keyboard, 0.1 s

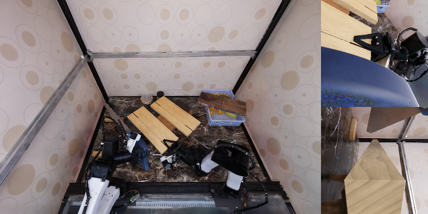R 24 752 357, -78 -1 62, 1 -100 -1, 19. L -81 672 264, 83 44 35, 55 -56 -62, 28. Camera 891, -1 76 65, 100 1 0

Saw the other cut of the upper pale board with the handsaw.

R> x19 L> d10 r27 w2 k1 q1 l2 x28
